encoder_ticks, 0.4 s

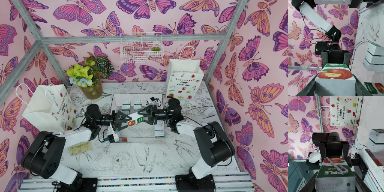R joints 21 93 41 49 -70 88, 285 -28 232, -1 100 -1, -2 -1 -100, 50. L joints -23 89 37 50 73 90, 248 25 236, -10 -99 -1, -3 1 -100, 50. Camera -133 -40 919, 62 -1 -78, -3 -100 -1
2282,3108,2515,2607,1253,3050,50,1788,3055,2466,2617,2877,3074,50

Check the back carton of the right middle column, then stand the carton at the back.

2282,3108,2516,2604,1252,3049,45,1788,3055,2466,2617,2877,3074,44
